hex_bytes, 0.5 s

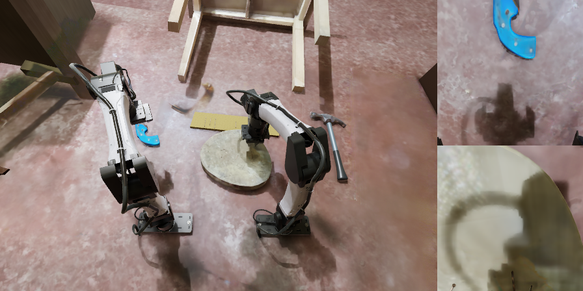R 156 817 459, 2 100 -4, 100 -2 4, 21. L -278 672 453, -9 97 21, 94 1 33, 90. Camera 915, 2 88 48, 100 -2 0

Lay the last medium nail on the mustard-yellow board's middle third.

73282C8A78047ED79AC6180080080080080080000B
